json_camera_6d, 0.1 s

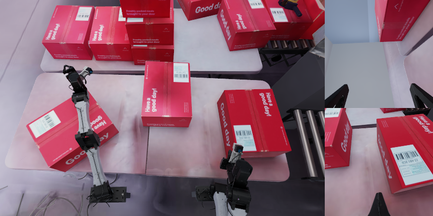R 337 223 959, 15 -51 85, 98 17 -6, 0. L -574 -224 1189, -60 -65 47, 9 53 84, 94. Camera 1248, 1 -42 -91
{"right": {"position": [0.337, 0.223, 0.959], "rotation": [0.114, -0.842, -0.527, 0.983, 0.174, -0.064], "gripper": 0.000}, "left": {"position": [-0.574, -0.224, 1.189], "rotation": [0.792, -0.551, 0.263, 0.087, 0.528, 0.845], "gripper": 0.094}}

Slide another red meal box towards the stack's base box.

{"right": {"position": [0.337, 0.223, 0.959], "rotation": [0.114, -0.842, -0.527, 0.983, 0.174, -0.064], "gripper": 0.000}, "left": {"position": [-0.591, -0.217, 1.189], "rotation": [0.783, -0.560, 0.272, 0.097, 0.541, 0.835], "gripper": 0.095}}
